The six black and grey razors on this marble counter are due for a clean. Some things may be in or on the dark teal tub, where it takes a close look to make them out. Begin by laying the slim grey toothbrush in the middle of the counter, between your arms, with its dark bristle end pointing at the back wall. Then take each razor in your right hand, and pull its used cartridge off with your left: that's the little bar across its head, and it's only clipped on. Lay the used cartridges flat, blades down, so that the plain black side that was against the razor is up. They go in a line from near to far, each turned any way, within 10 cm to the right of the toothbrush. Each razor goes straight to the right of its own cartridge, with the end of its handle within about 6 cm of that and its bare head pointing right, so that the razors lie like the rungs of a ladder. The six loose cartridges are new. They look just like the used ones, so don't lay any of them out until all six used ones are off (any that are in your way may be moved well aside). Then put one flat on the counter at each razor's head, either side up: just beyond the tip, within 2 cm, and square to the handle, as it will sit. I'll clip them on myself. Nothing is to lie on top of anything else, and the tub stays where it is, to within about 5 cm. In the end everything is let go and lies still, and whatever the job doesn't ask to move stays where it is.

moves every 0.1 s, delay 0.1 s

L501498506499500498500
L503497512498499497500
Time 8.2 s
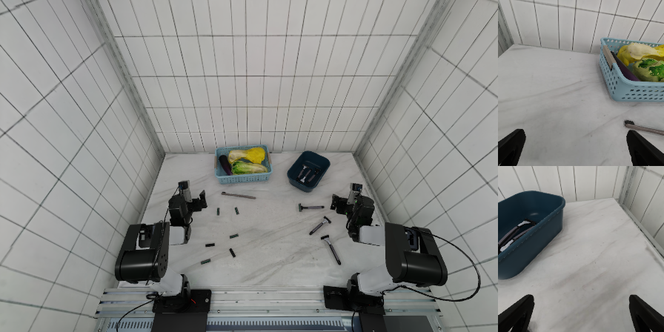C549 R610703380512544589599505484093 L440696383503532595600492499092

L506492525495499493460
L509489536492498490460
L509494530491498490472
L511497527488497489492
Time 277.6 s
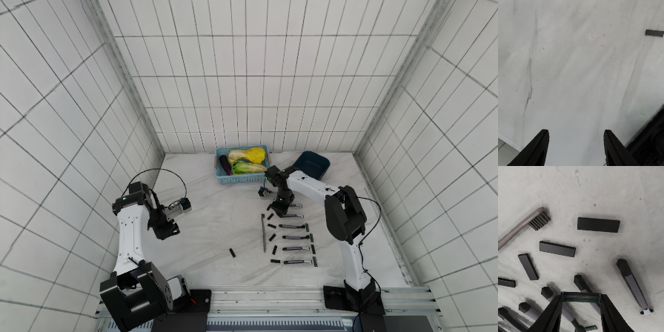C549 R540714365501600494549504587038 L433684335525595520556503417050

R525485511508478506490
R527486510509477506490
R529488510509475506490
R525488507508477505490
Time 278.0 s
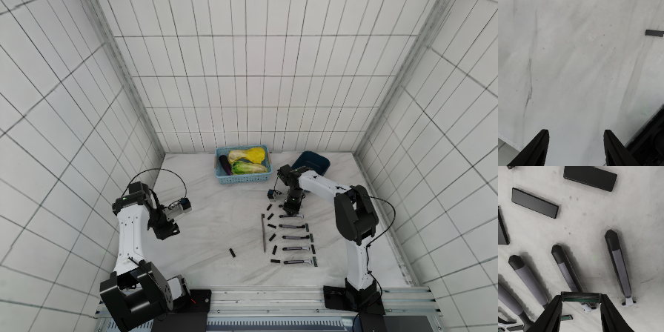C549 R551715365501600495534505594038 L433684335525595520556503417050

R526490507508477505490
R524491506509477505490
R522492503508479505490
R518492505508481505490
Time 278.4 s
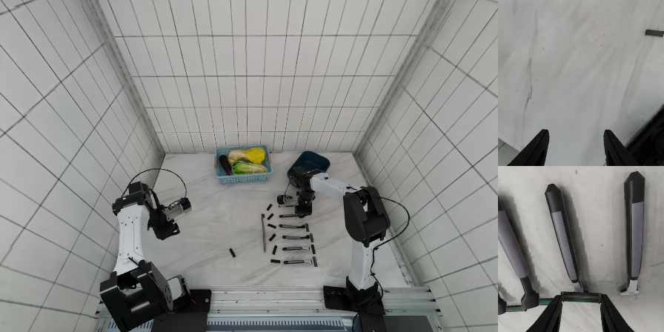C549 R563718363501600494514506599038 L433684335525595520556503417050

R512492507508483505490
R508493506507485504490
R505492505507488504490
R502492506506491504490
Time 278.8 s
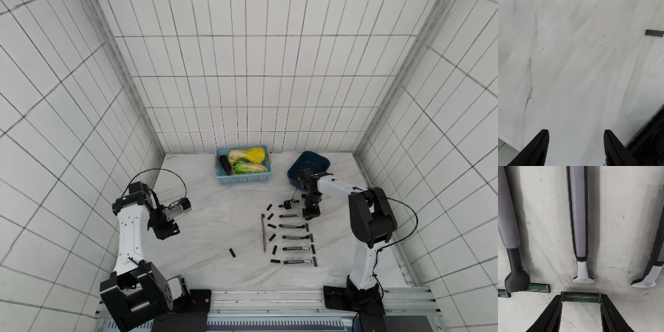C549 R569720363501600494502506600038 L433684335525595520556503417050

R500492507505493504490
R498493508505495504490
R497493507504496503490
R496496505503497503490
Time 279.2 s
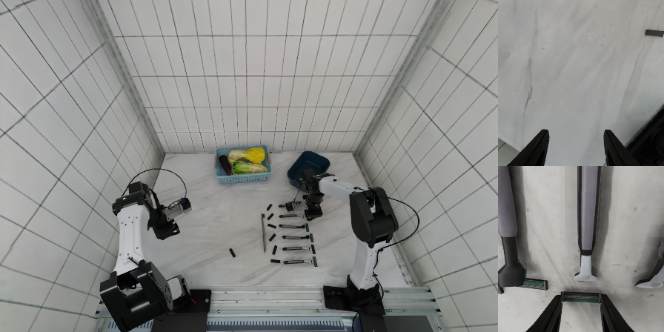C549 R570721363501600495498505600038 L433684335525595520556503417050

R496499505502497503490
R496499505502498503490
R496500504501498503490
R496498505502498503490
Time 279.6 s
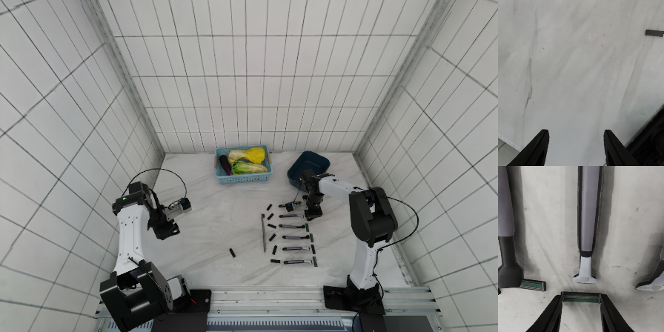C549 R570722363501600494497506600038 L433684335525595520556503417050

R496497505502498503490
R496497505502499503490
R496497505502499503490
R496497505502499503490
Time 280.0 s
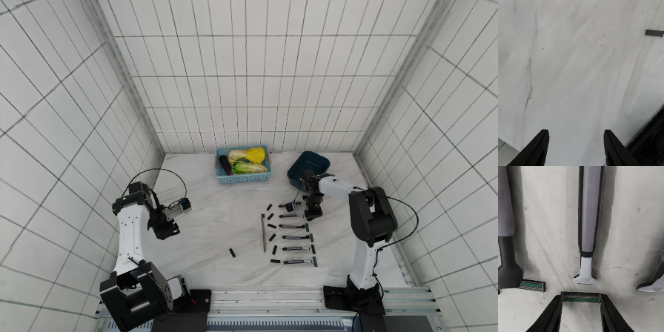C549 R570722363500600494496506600038 L433684335525595520556503417050

R496497504502499502490
R497497504
R497497503
R498497502
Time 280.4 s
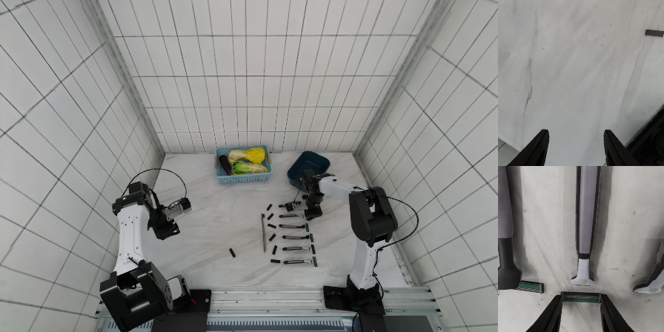C549 R569722364499600495496505600038 L433684335525595520556503417050

R499497502
R500497501
R500497501
hold
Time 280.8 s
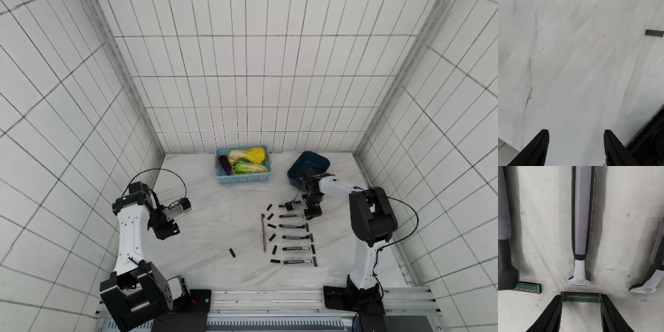C549 R569722364498600496496504600038 L433684335525595520556503417050

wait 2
R501499499500500500514
R501499499500500500508
R500499499500500500507
hold
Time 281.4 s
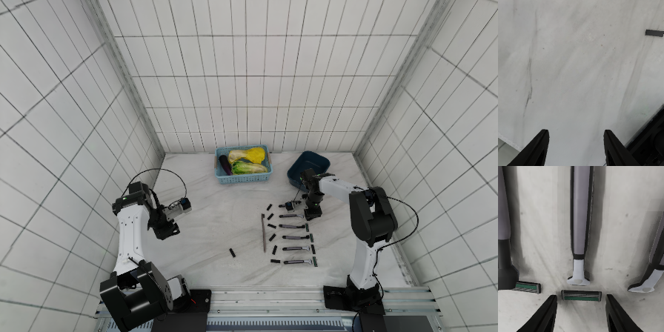C549 R569722364498600496496504600046 L433684335525595520556503417050

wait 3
R501496499501500500500
R501492500502500500500
R495487498504499500500
R489483495505497500500
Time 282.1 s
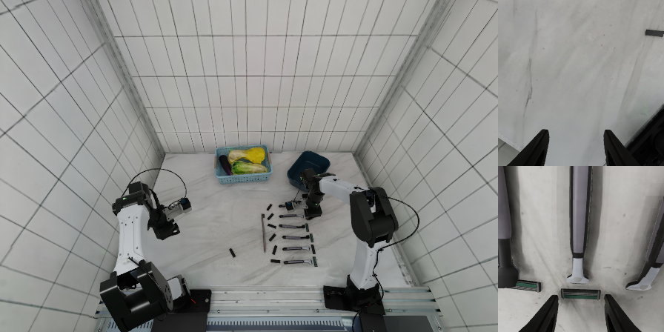C549 R569720365498600498496502600046 L433684335525595520556503417050

R478483490504495499512
R468486485502493498512
R472492484500495497507
R471495486500495496500
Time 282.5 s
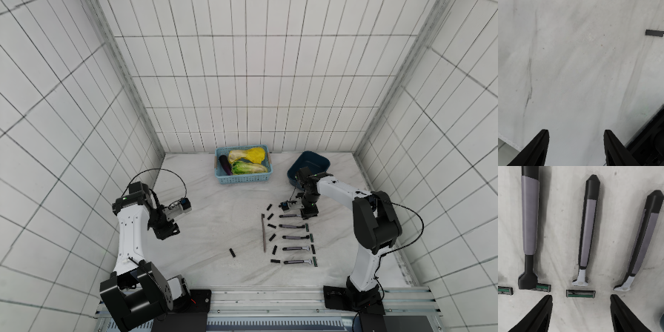C549 R561715363497600502487498599057 L433684335525595520556503417050

R470493489501496496500
R464492490502495496500
R472495492501497496500
R473499491500497496500
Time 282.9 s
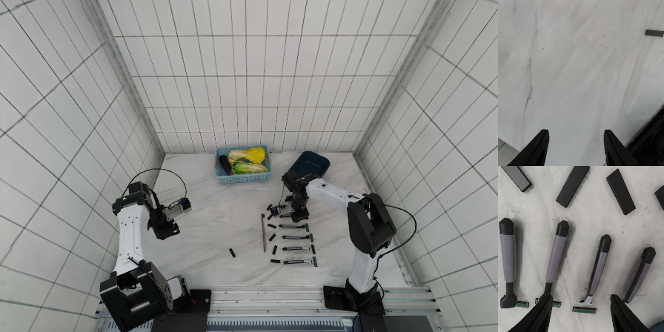C549 R547711358498600503477496597057 L433684335525595520556503417050

R472502490499498495500
R466503489499497494500
R472505490499498495500
R473506488499498495500
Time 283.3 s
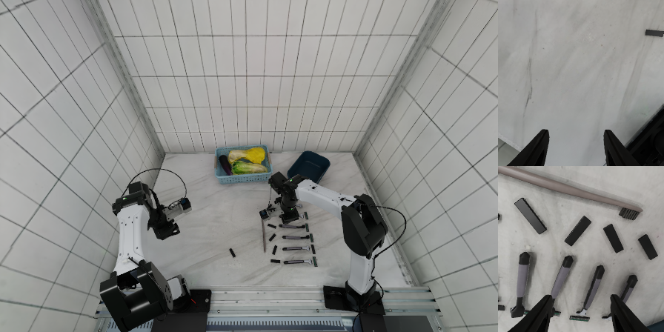C549 R538709355499600504472496596057 L433684335525595520556503417050

R473506488499499495500
R466505489500498494500
R472506490500498495500
R472507487500498495500
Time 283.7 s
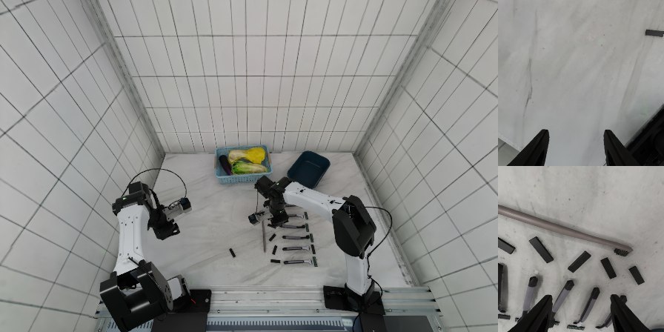C549 R525708351501600505465495594057 L433684335525595520556503417050

R474507486500499495500
R467507486500499495500
R474508488500499495500
R474509485500499495500
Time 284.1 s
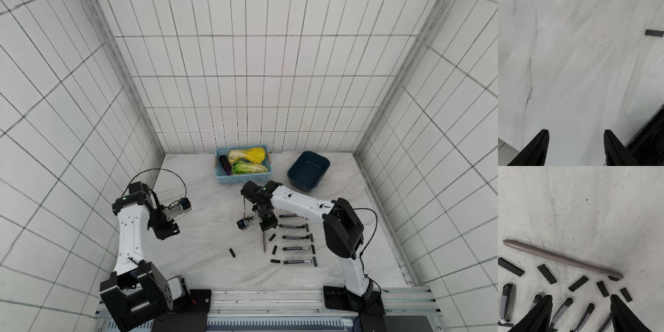C549 R514707347501600506460495592057 L433684335525595520556503417050

R475510483500499494500
R469509481501499495500
R476510484501499495500
R477511481501499495500
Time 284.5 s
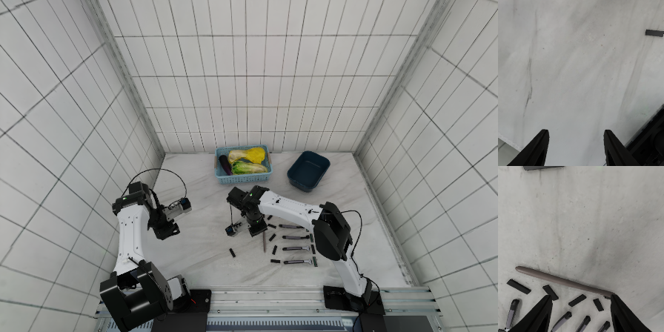C549 R504707341502600507456494590057 L433684335525595520556503417050

R477511480501500495500
R472512479501499495500
R478512482501500495500
R483513481501500495500
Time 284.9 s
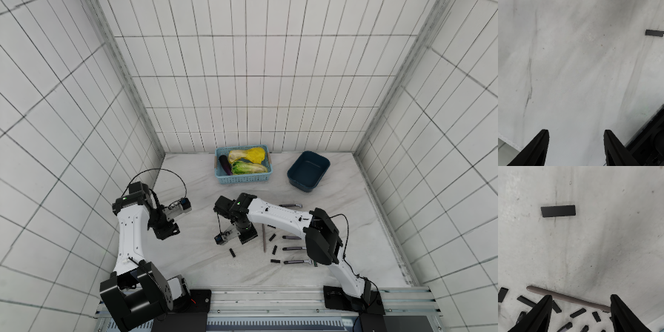C549 R494707334502600508452494588057 L433684335525595520556503417050

R489513484501501495500
R489513487501501496500
R490513490501501496500
R491513491501501496500
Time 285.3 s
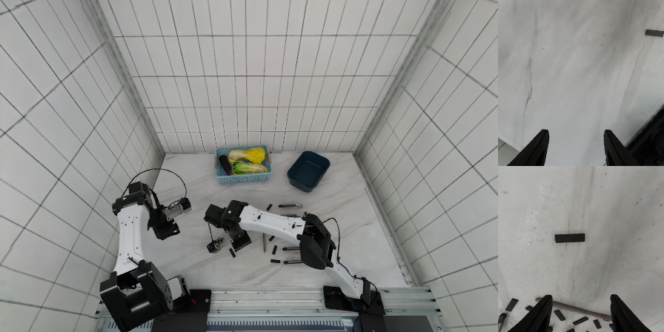C549 R490707329503600509451494587057 L433684335525595520556503417050

R494513493501501496500
R496513494501501496500
R496513494501501496500
R495513494501501496500
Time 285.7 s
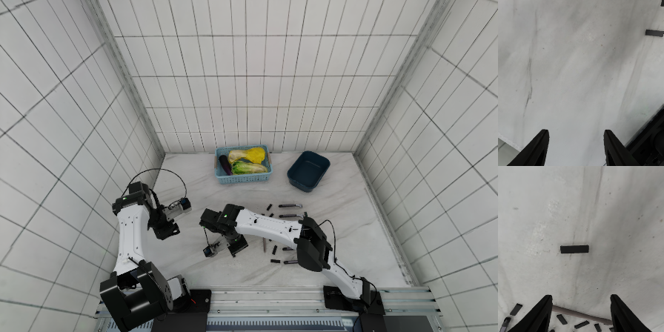C549 R488707326504600508450495586057 L433684335525595520556503417050

R495513494501501497500
R496513495501501497500
R499513497501501497500
R499513500501502497500
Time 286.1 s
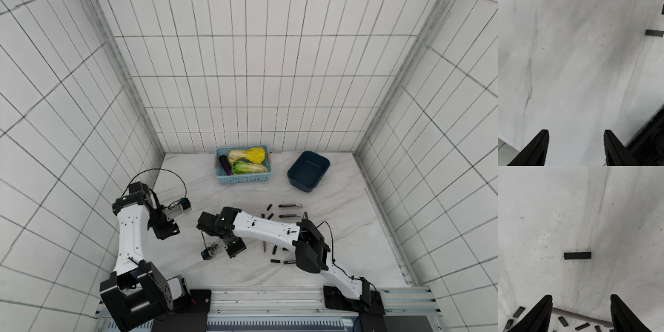C549 R486708324504600509449494586057 L433684335525595520556503417050

R500513501501502497500
R500513501501502497500
R500513501501501497500
R500513501501501497500
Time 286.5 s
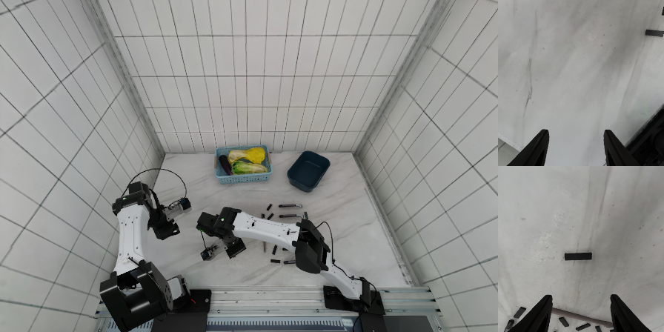C549 R486708324504600509450495586057 L433684335525595520556503417050

R500511501501501497500
R499506500
hold
R499498500
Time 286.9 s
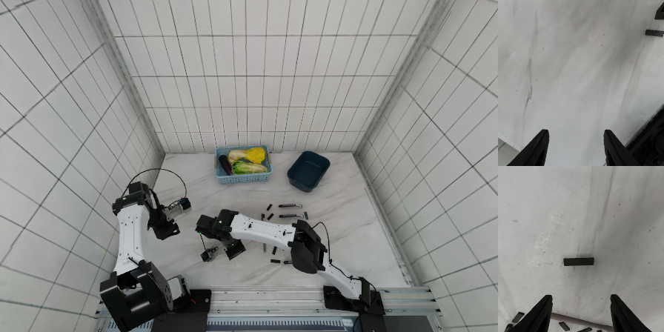C549 R486711324507599509450495587057 L433684335525595520556503417050

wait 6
R500504500
R499508499500500498500
R498515498499499496500
R497521498499499495500
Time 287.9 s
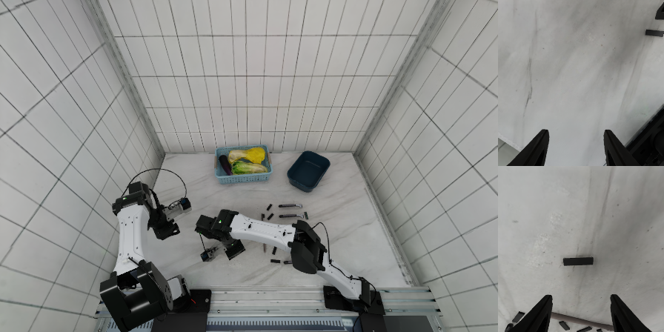C549 R485712324507599510450495587057 L433684335525595520556503417050

R499519497498499495500
R501516497499499496500
R501512498499500497500
R500511498
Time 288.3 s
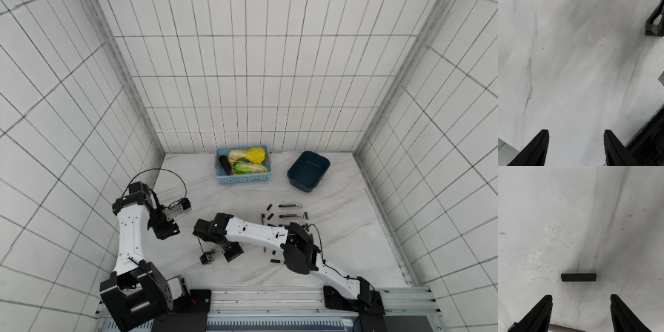C549 R485717324511599508449498586057 L433684335525595520556503417050

R500510498499500498500
R500511498
R500511499
R500510499
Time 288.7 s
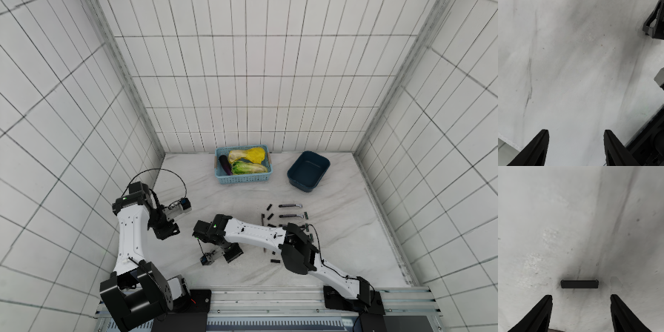C549 R485719324513599508449500586057 L433684335525595520556503417050

R500511500
R501511499
R501512499
R502511499
